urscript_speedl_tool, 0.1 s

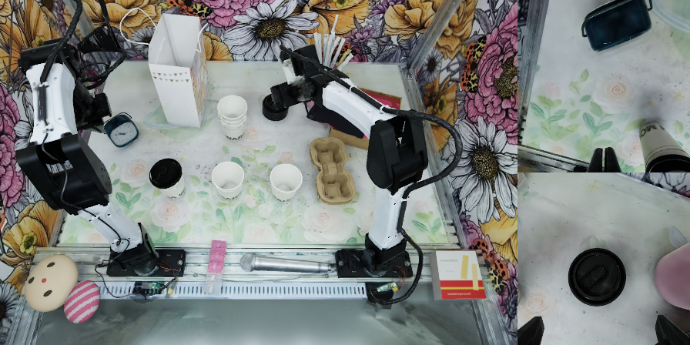R 103 745 664, -26 77 58, 91 -1 41, 88. L -396 689 487, -3 100 8, 93 0 36, 5. Camera 889, 2 89 46, 100 -2 0

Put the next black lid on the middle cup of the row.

speedl(in_tool([0.004, 0.001, -0.004, 0.00, 0.00, 0.00]), a=5) # right
rq_move(18) # right
speedl(in_tool([0.000, 0.000, 0.000, 0.00, 0.00, 0.00]), a=5) # left
rq_move(242) # left
